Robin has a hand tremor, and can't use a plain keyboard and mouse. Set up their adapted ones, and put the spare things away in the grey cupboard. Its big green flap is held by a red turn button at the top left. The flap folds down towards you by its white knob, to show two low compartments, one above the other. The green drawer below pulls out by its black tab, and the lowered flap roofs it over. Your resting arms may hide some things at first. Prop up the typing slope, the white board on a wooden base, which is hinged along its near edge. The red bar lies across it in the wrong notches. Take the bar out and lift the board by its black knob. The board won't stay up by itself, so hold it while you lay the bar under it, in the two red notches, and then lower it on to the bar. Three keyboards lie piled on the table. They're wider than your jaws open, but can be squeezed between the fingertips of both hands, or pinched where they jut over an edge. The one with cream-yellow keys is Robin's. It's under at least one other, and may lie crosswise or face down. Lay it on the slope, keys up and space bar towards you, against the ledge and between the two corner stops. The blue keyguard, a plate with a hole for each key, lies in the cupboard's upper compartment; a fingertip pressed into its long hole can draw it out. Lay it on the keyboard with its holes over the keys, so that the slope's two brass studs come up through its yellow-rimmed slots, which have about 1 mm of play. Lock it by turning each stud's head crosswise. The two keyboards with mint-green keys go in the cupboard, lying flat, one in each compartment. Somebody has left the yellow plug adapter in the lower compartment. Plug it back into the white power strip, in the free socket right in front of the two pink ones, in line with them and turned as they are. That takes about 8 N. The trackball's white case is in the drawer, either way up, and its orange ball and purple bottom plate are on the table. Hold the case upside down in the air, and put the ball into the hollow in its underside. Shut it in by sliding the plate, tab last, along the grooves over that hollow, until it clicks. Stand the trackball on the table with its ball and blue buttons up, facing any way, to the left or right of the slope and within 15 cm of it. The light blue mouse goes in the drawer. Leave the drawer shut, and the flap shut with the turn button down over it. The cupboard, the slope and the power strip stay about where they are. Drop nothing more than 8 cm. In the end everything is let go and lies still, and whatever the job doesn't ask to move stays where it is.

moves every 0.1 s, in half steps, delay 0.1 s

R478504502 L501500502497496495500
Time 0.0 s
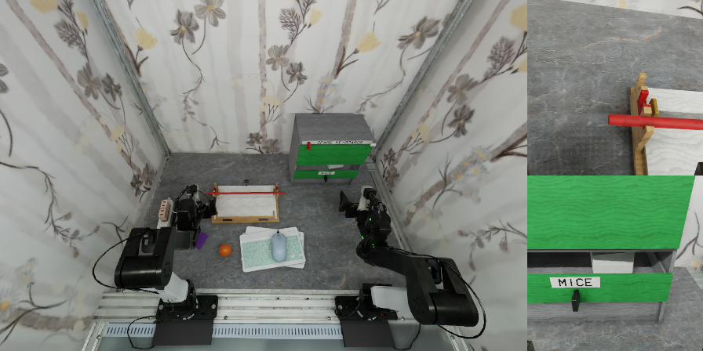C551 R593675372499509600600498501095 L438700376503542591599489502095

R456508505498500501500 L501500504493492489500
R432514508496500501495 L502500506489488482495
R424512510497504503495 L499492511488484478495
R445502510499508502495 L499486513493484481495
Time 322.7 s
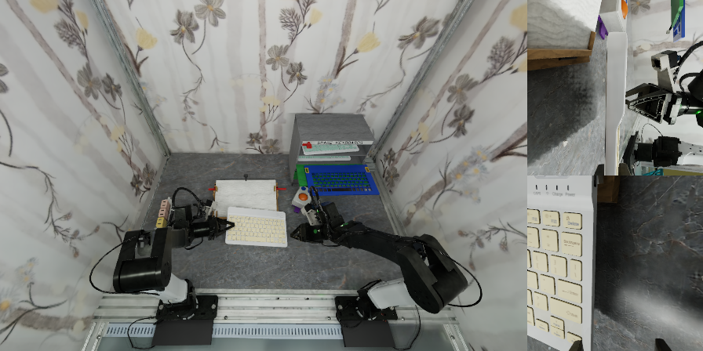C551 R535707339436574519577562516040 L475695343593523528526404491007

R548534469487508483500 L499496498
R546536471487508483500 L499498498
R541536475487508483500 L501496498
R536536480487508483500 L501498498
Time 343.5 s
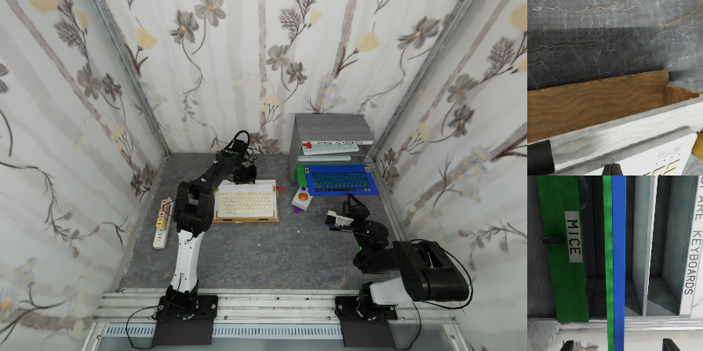C551 R585678366487499599499400499049 L492699398543588522590458493000

L489438480506500507507
L462434481510498514508
L439434481514496521500
L448448485513496519500
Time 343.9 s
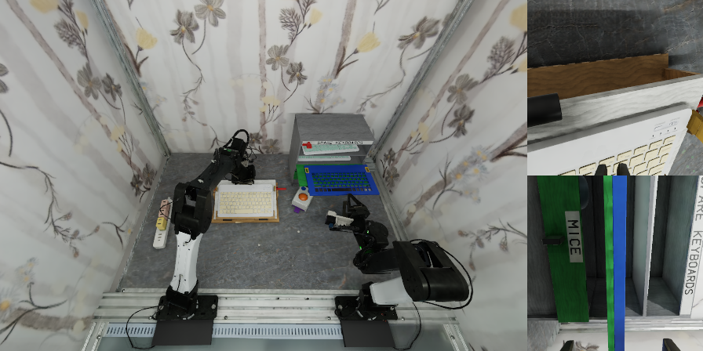C551 R585678366487499599499400499049 L490694394540589521591460494009

L431460481510494522509
L418476478507494527509
L406486471506494531505
L397484469507492533506
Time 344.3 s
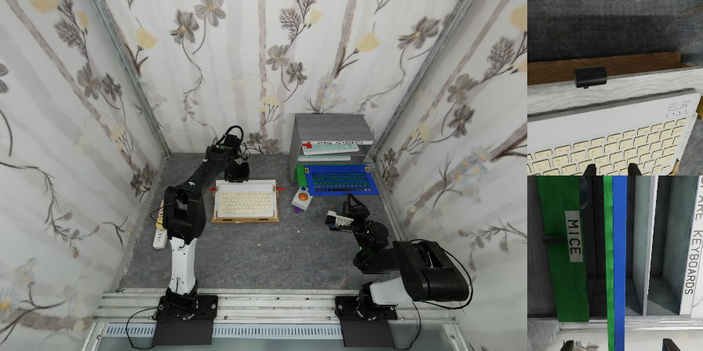C551 R585678366487499599499400499049 L481688392533591525594468495019

L397478471509492533506
L400474475511494532500
L427480482509496527500
L435484482507498525500
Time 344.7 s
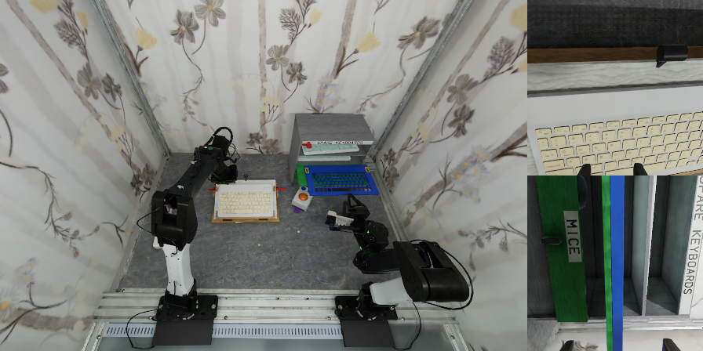C551 R585677366487499599499400499049 L467686388520594528598480499024

L442488484506498523500
L439490481506498523500
L442486482506496521500
L455484487507498517500
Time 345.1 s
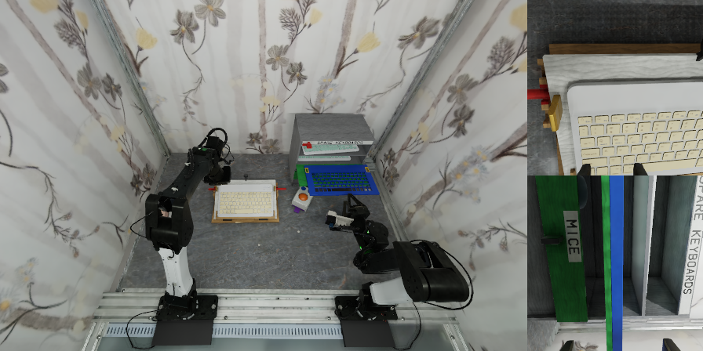C551 R585677366487499599499400499049 L459685386512595529599488500024

L464484491506498515500
L468488490506500515500
L468488490506498515500
L468486488505498513500
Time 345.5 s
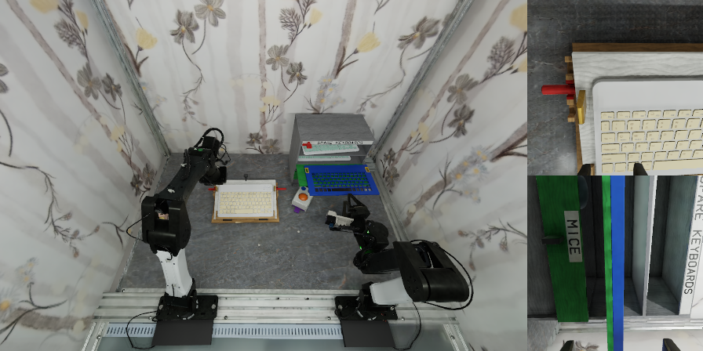C551 R585678366487499599500400499049 L455684385508595530600492501024

L469484492505498513500
L469484492505498513500
L473486491505498513500
L479488491505500511500
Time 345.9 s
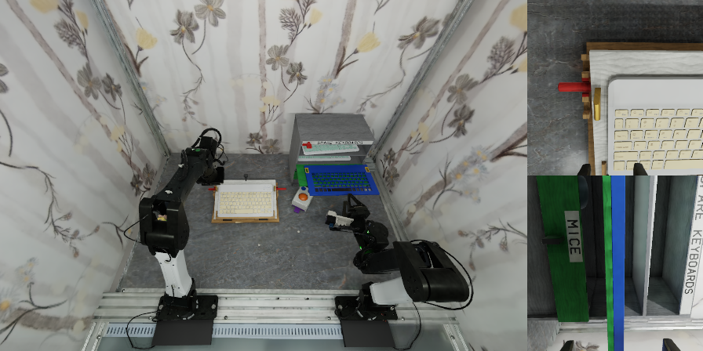C551 R585678366487499599500400499049 L452684385505595531600495502024

L483490492504500509500
L486490493504500507500
L486492493504500507500
L488490495504500507500
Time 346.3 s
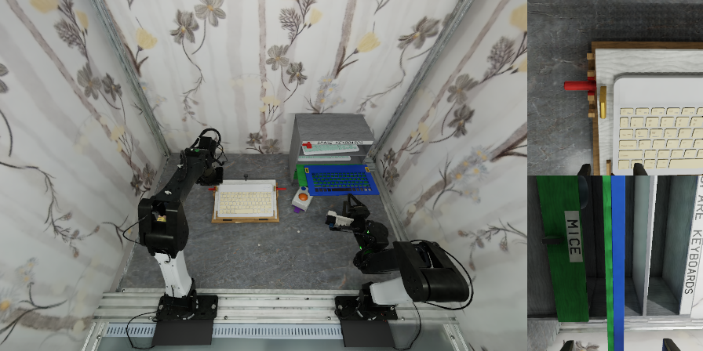C551 R585678366487499599500400499049 L451683384503595531600496501024

L491490496503500505500
L494492502
L496498501
hold
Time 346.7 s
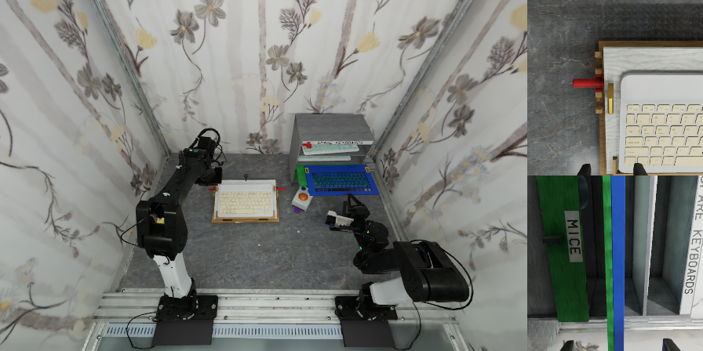C551 R585678366487499599500400499049 L450682384501595532600498501024

hold
hold
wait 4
R498502515
R493502529
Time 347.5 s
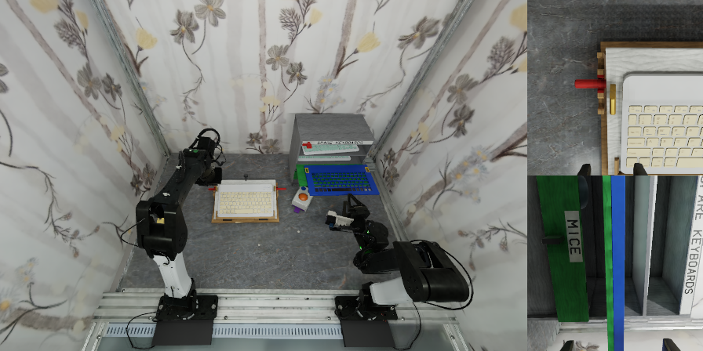C551 R585678366487499599500400499049 L450682384501595533600499501024

R491502544
R491492554
R491484552506500500500
R490484548506500500500
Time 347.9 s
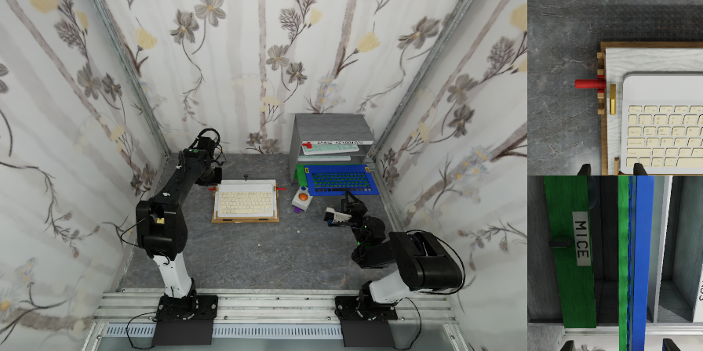C551 R585680371487502599500400502049 L450682384501595533600499501024

R490484542506500500481
R491486537504500499481
R493490527502500499489
R494494518
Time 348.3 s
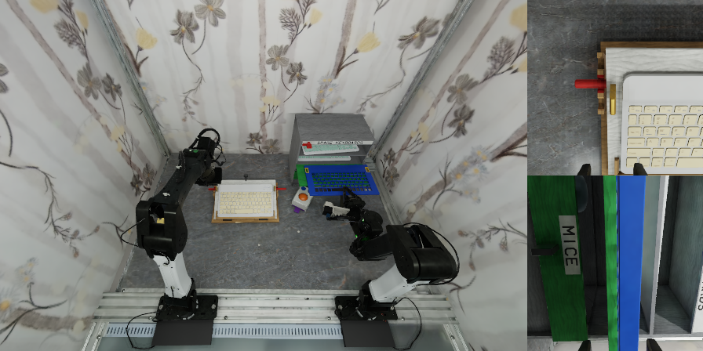C551 R584678376487500599500400500031 L450682384501595533600499501024

R495500512500500500469
R494500510500500500469
R494500510500500500488
R494500510500500500494
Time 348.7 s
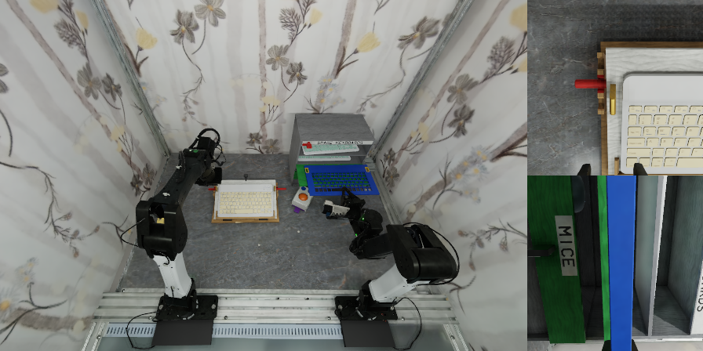C551 R584678377487500599500400500007 L450682384501595533600499501024

R494500510500500500494
R496500507500500500494
R497490503
R496478499
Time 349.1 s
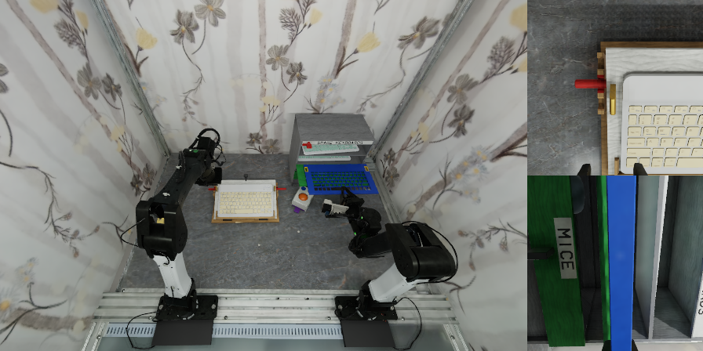C551 R583678378487500599500400500007 L450682384501595533600499501024

R495468497
R495460495
R497452495
R497446497506502500494
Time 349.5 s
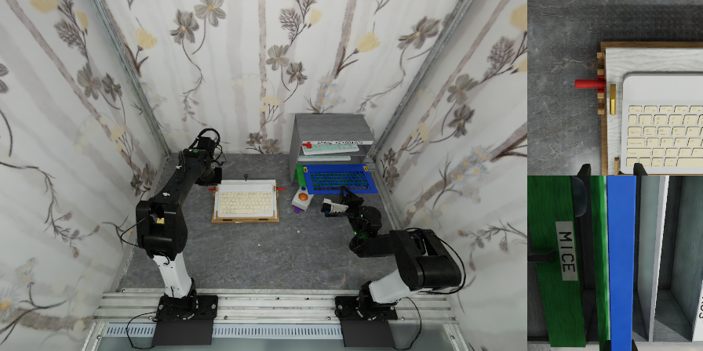C551 R582676378486503599500400503007 L450682384501595533600499501024

R499452498508502500494
R500462500508502500494
R502472501508502500494
R502470499510502499494
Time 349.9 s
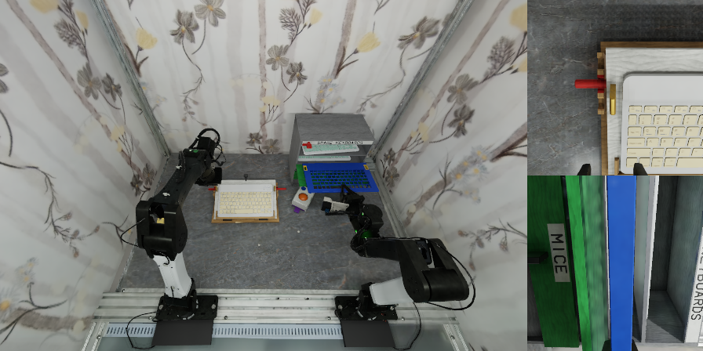C551 R582674378487505599500400505007 L450682384501595533600499501024

R502464499513500501494
R502462499513500501494
R502464499513500501494
R502468499513500501494
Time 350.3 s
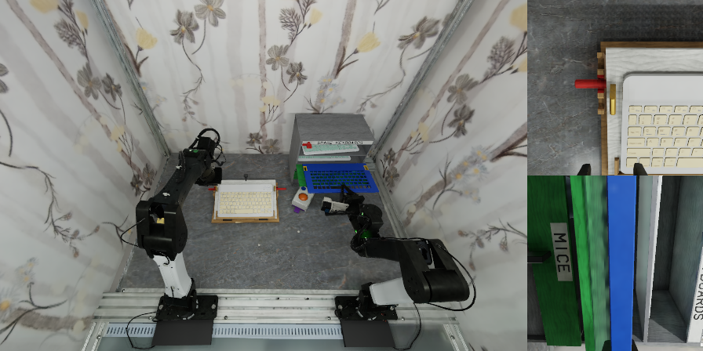C551 R582673377487504599500400504007 L450682384501595533600499501024

R502478501508500500494
R502488499
R502492499
R502496499
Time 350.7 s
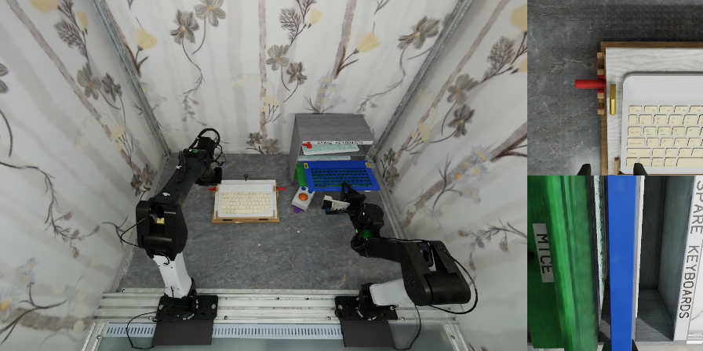C551 R582670378487501599500400501007 L450682384501595533600499501024

hold
hold
hold
hold
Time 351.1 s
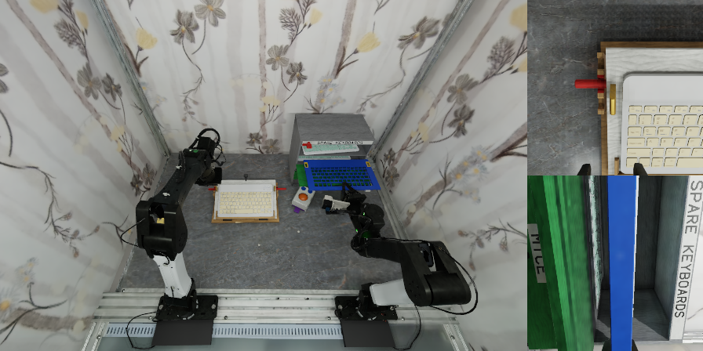C551 R582669378487499599500400499007 L450682384501595533600499501024

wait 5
R484500488
R467498476
R443498465
R429508459
R446522467492506500494
R453530471489510499494
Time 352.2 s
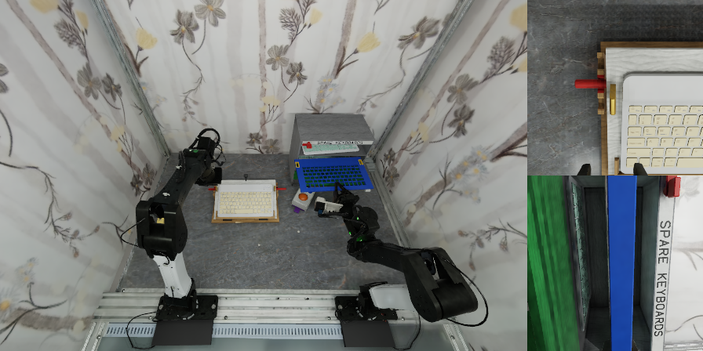C551 R570665373482495598501400495007 L450682384501595533600499501024

R454530473489514499494
R452526473489512497494
R445526479491512496494
R446524490493514496494
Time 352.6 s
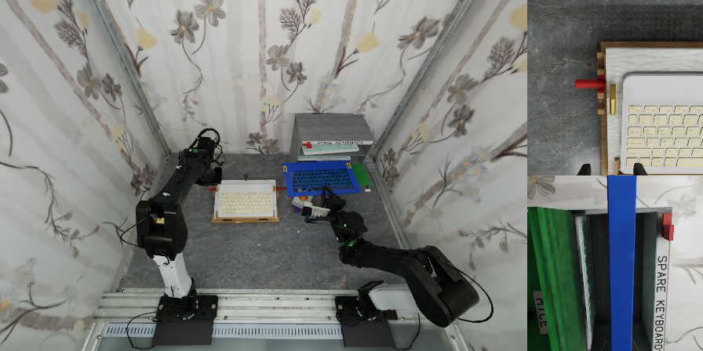C551 R559666369481496598502400496007 L450682384501595533600499501024

R435520496495514497494
R430508500498514499494
R430496500502514499494
R432494499502514501494
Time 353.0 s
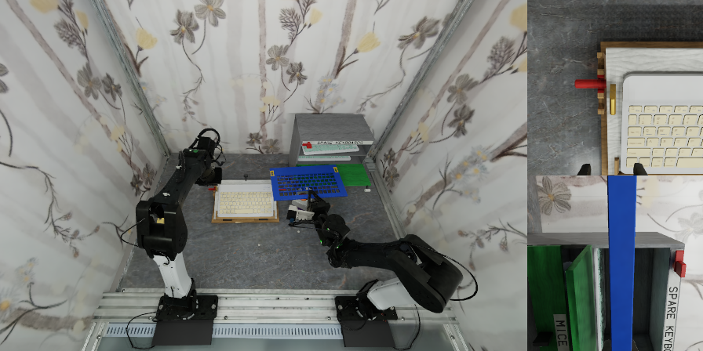C551 R545669367482500598499400500007 L450682384501595533600499501024

R459498501502512499494
R457504501500512500494
R448504499500510500494
R423506498500508500494
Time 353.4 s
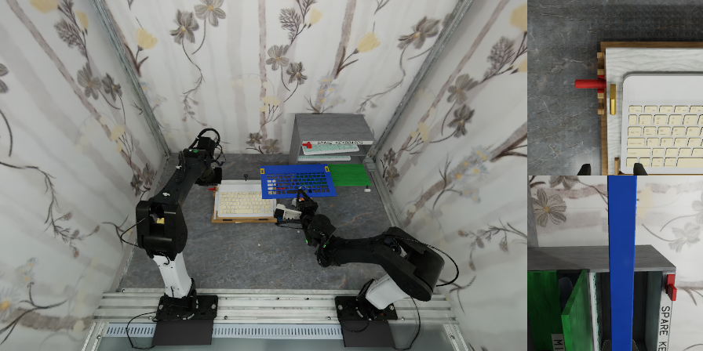C551 R535668367484498599500400498007 L450682384501595533600499501024

R443506496499506498494
R448508497499508496494
R446508498499510496494
R422510496499508496494
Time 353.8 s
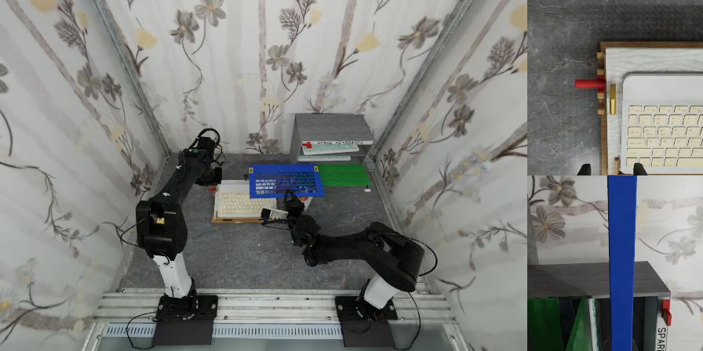C551 R524667367485497599501400497007 L450682384501595533600499501024

R440514493499504496494
R443518494497504495494
R443520496497506495494
R425520497497506495494
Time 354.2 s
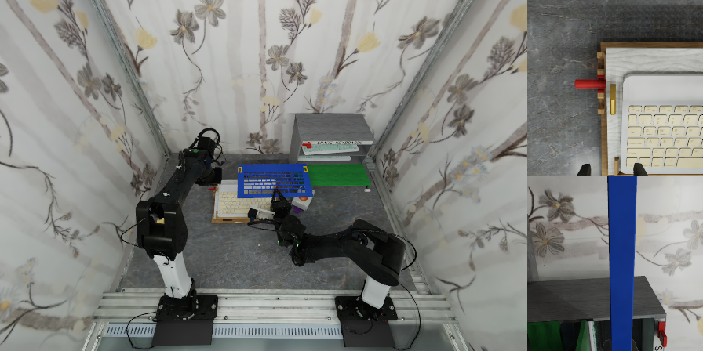C551 R513666366486495599503400496007 L450682384501595533600499501024

R428548494496504491494
R443574494495504489494
R465602499495506487494
R473608501496506491494
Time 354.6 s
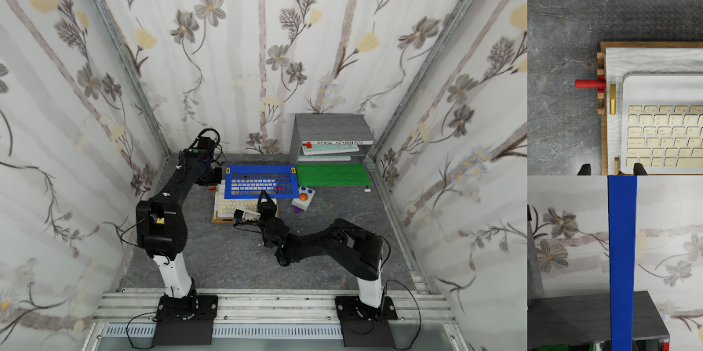C551 R501671366485495599503400495007 L450682384501595533600499501024

R473594499499504496494
R468578498
R453552496
R444534492
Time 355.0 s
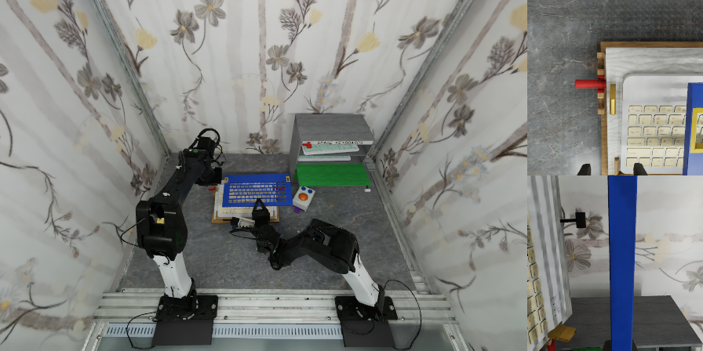C551 R496686367487497599499400497007 L450682384501595533600499501024

R456520491
R461518492
R467526494496502493494
R466532497496502491494
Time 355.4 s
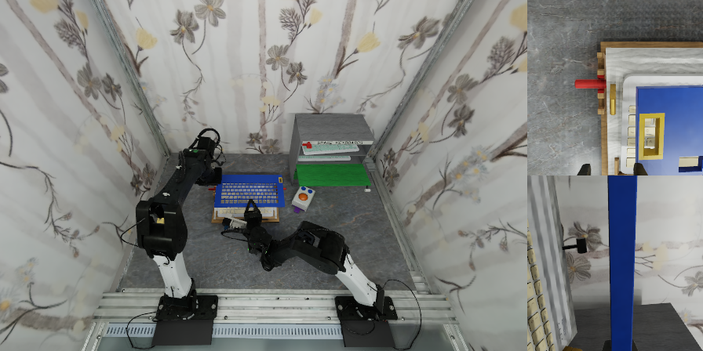C551 R489686367487494599504400494007 L449682384501595533600499501024

R469532494496500491494
R475538492495500489494
R481544492495500489494
R486548495493500489494
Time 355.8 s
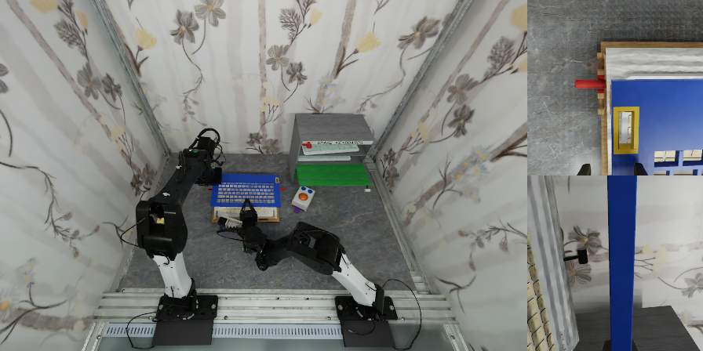C551 R485686367488493599505400494007 L449682384501595533600499501024

R491552496493500487494
R493552496495500489494
R495550497495500489494
R495544497496500491494
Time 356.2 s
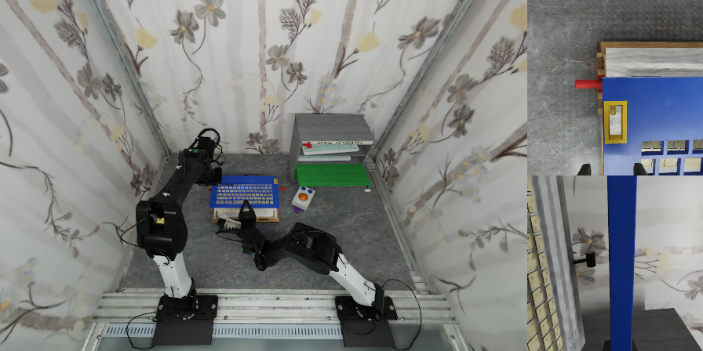C551 R484690368487494599503400495007 L449682384501595533600499501024

R497534495496500493494
R497526497496500493494
R497526497497500495494
R497526497497500495494
R497526497497500495494
R499524496497500495494
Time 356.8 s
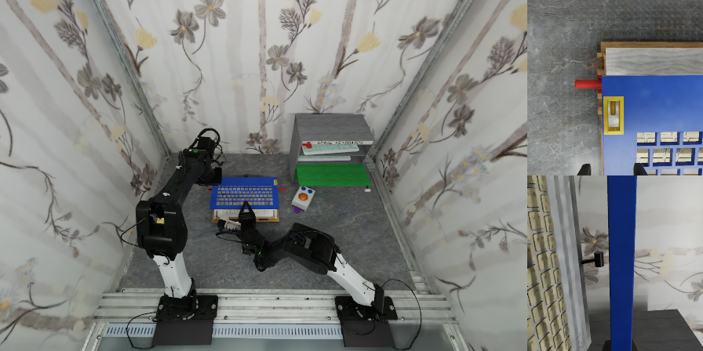C551 R484692368487495599502400495007 L449682384501595533600499501024

R499518496
R499510496
R499506496
R499506496
